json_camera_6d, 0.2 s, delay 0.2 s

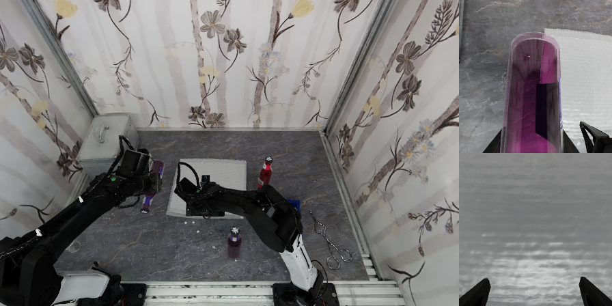R -90 218 930, -1 31 95, 100 0 2, 94. L -275 109 854, 9 9 99, 99 -9 -8, 49. Camera 883, 1 -63 -77
{"right": {"position": [-0.090, 0.218, 0.930], "rotation": [-0.007, -0.951, 0.309, 1.000, -0.002, 0.016], "gripper": 0.094}, "left": {"position": [-0.275, 0.109, 0.854], "rotation": [-0.083, -0.992, 0.098, 0.992, -0.091, -0.083], "gripper": 0.049}}

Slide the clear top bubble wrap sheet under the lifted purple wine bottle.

{"right": {"position": [-0.085, 0.210, 0.905], "rotation": [-0.011, -0.935, 0.354, 1.000, -0.011, 0.001], "gripper": 0.094}, "left": {"position": [-0.274, 0.101, 0.852], "rotation": [-0.087, -0.994, 0.072, 0.992, -0.093, -0.090], "gripper": 0.035}}
